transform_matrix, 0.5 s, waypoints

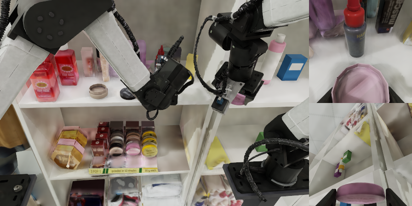R 219 -289 77, 24 -24 -94, 69 72 -1, 66. L 349 -95 13, 88 -13 -46, -14 -99 1, 64. Camera -256 4 421, 79 -11 -60, -10 -99 5
right matrix: -0.682 0.692 0.239 0.219 0.651 0.722 -0.235 -0.289 -0.335 -0.005 -0.942 0.077; gripper: 0.066
left matrix: 0.460 -0.135 0.878 0.349 -0.053 -0.991 -0.125 -0.095 0.886 0.012 -0.463 0.013; gripper: 0.064

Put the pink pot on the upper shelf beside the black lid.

right matrix: -0.681 0.692 0.239 0.219 0.651 0.722 -0.235 -0.289 -0.335 -0.005 -0.942 0.077; gripper: 0.063
left matrix: 0.465 -0.133 0.875 0.349 -0.066 -0.991 -0.116 -0.096 0.883 -0.004 -0.469 0.013; gripper: 0.080
